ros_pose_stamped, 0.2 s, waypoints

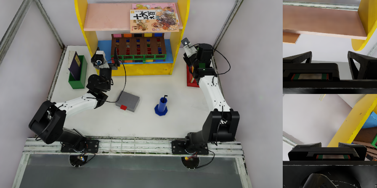R 457 -293 299, 94 3 -35, -23 80 -56, 38. L 374 139 373, 92 -2 40, 4 100 -4, 79. Camera -198 -24 969, 49 -1 -87, 1 -100 1
right_pose: {position: {x: 0.4566, y: -0.2935, z: 0.2994}, orientation: {x: -0.269, y: 0.777, z: -0.170, w: 0.544}}
right_gripper: {position: 0.0384}
left_pose: {position: {x: 0.3740, y: 0.1391, z: 0.3728}, orientation: {x: -0.008, y: 0.549, z: -0.028, w: 0.835}}
left_gripper: {position: 0.0788}

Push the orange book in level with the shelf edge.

right_pose: {position: {x: 0.4538, y: -0.2945, z: 0.2761}, orientation: {x: -0.270, y: 0.801, z: -0.156, w: 0.511}}
right_gripper: {position: 0.0382}
left_pose: {position: {x: 0.3815, y: 0.1331, z: 0.3582}, orientation: {x: 0.009, y: 0.575, z: -0.011, w: 0.818}}
left_gripper: {position: 0.0795}
